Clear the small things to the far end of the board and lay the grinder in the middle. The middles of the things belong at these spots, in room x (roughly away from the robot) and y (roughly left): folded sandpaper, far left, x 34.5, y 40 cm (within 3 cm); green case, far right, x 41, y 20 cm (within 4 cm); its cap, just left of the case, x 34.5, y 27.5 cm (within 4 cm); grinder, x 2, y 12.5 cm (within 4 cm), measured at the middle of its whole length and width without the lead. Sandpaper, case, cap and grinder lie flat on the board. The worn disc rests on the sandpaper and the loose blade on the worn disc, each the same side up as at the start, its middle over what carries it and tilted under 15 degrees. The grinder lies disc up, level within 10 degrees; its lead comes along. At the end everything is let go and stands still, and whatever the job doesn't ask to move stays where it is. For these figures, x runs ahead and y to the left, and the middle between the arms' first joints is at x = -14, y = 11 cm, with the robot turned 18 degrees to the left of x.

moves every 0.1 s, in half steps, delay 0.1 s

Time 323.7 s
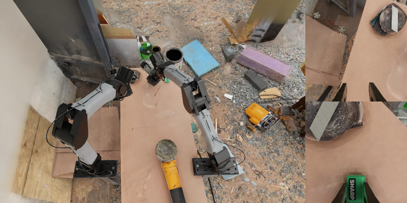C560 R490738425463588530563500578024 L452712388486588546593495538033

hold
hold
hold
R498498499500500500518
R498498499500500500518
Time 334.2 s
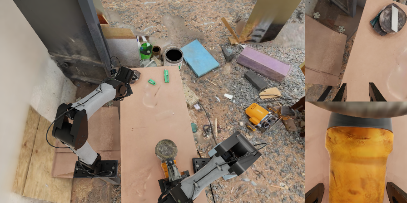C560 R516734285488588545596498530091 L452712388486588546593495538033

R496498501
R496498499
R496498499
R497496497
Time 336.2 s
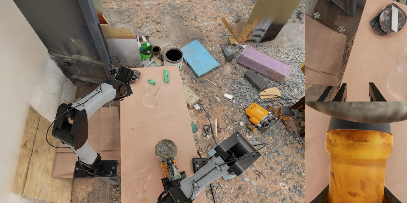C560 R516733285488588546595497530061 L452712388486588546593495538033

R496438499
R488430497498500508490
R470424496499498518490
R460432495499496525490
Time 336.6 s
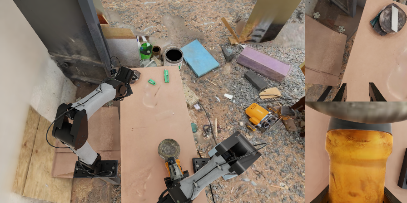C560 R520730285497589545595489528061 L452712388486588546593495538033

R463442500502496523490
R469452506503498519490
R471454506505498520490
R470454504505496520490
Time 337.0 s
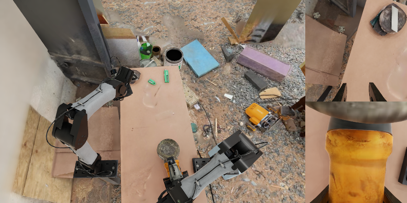C560 R519729284496590544595491529061 L452712388486588546593495538033

R470454504505496520490
R469458506503498519490
R473470507506498516490
R483484508506498508490
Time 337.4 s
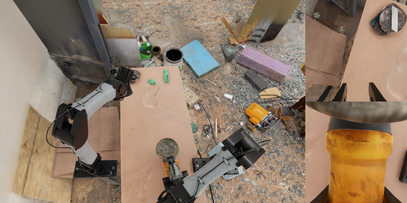C560 R516724284489590543596498529061 L452712388486588546593495538033

R494494507505498504490
R497498503
hold
hold
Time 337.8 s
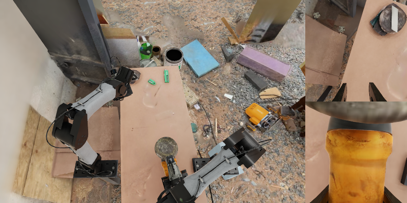C560 R516723285488589545595498530061 L452712388486588546593495538033

hold
hold
R497500510
R496500522
R491500545
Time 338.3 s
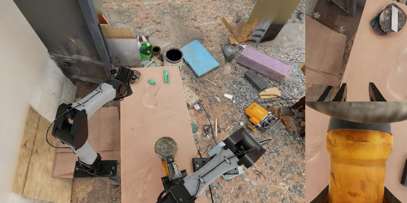C560 R515723286488589545595498530061 L452712388486588546593495538033

R492500564
R496506580
R504512588507496491490
R504516588507494490490
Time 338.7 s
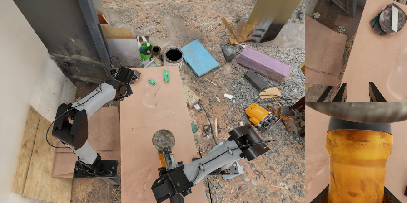C560 R511721297487589544596502526061 L452712388486588546593495538033

R501514585505492491490
R499512585504490493490
R499512583504488493490
R498512581502488492490
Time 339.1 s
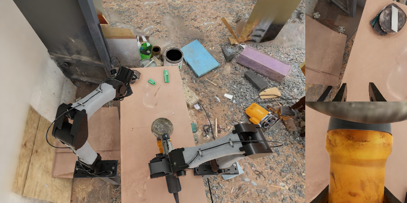C560 R510721311488589545597501525061 L452712388486588546593495538033

R497512578500488492490
R494512573500488494490
R491514570497488495490
R487514567497486495490
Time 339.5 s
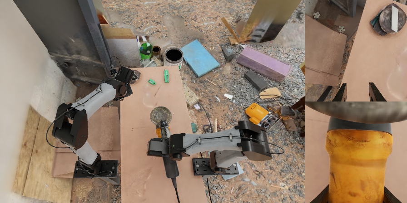C560 R509721326489588547597499525061 L452712388486588546593495538033

R485516568495488495490
R480526565495488496490
R472528556494488498490
R466522538493486504490
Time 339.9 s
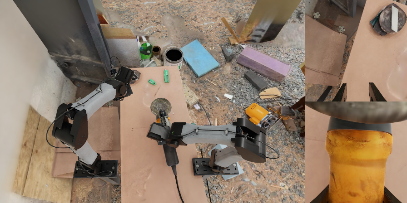C560 R510724338493588547597495525061 L452712388486588546593495538033

R468526518493486504490
R467528507493488509490
R468532503493492509490
R479536500492494506490
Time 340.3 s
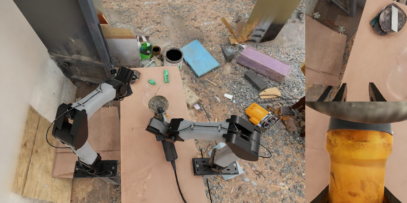C560 R507726342491588547596495528061 L452712388486588546593495538033

R488538497493496504490
R491534495493496504490
R492534492493496504490
R494536492493496504490
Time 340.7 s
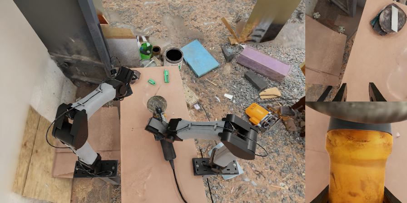C560 R506729343491588546596495529061 L452712388486588546593495538033

R494538492493496504490
R494538490491496504490
R494532490491496504490
R494528490493496504490
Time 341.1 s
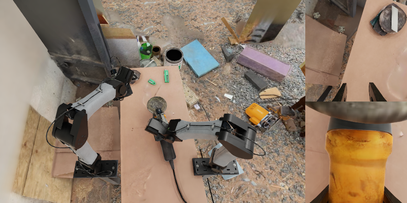C560 R506731343491588546596495529061 L452712388486588546593495538033

R494524490493496504490
R494522490493496504490
R494522490493496504490
R494522490493496504490
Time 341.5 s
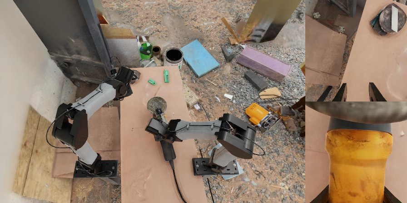C560 R506732343490588546596496529061 L452712388486588546593495538033

R496520491493498502490
R498514491494498500490
R497506495
R497506495
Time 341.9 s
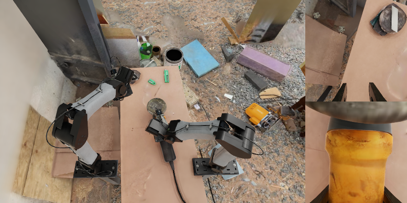C560 R506733342489589545595497530061 L452712388486588546593495538033

R497506495
R497506495
R497506495498500501532
R499506496498500501532
R502508492494498498521
R515516485491498493500
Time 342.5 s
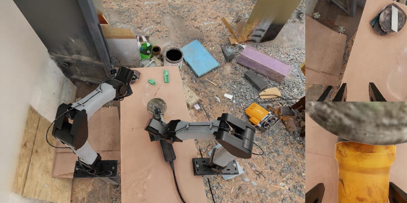C560 R503732344486587547596500529091 L452712388486588546593495538033

R515516485491498493500
R510514486493498496500
R503498488496498499500
R498482493499498504500
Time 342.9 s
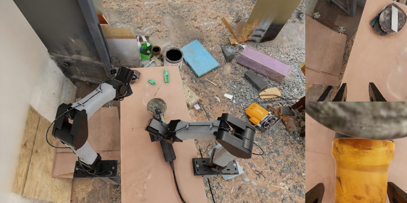C560 R505732343488588545596498529091 L452712388486588546593495538033

R496452491
R495428488
R494414486499500504500
R495410482499500502500
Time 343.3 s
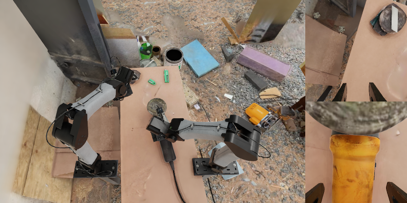C560 R507724341490589544595496530091 L452712388486588546593495538033

R492424483
R487436488500502508500
R488462492502502507500
R487480494500502506500
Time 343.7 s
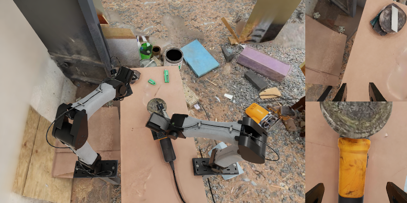C560 R507714340490589544595496530091 L452712388486588546593495538033

R490492493
R491492495
R491492495
R489492495
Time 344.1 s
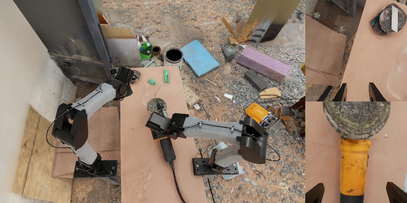C560 R507713339489589544595497530091 L452712388486588546593495538033

R491494495
R495498496
hold
hold
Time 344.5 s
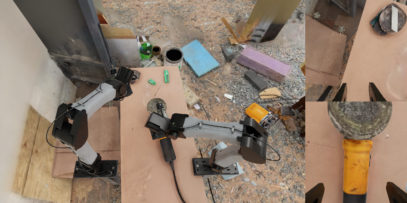C560 R506712339488589544596498529091 L452712388486588546593495538033

hold
hold
hold
hold
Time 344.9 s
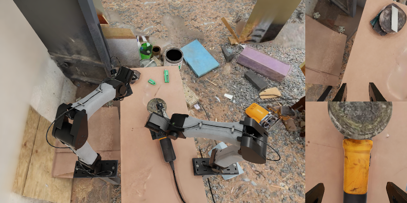C560 R506712339488589544596498529091 L452712388486588546593495538033

hold
hold
hold
hold
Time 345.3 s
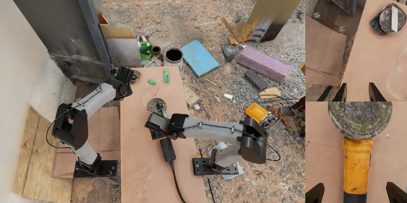C560 R506712339488589544596498529091 L452712388486588546593495538033

hold
hold
hold
hold
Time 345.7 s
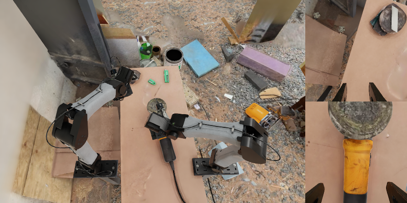C560 R506712339488589544596498529091 L452712388486588546593495538033

done
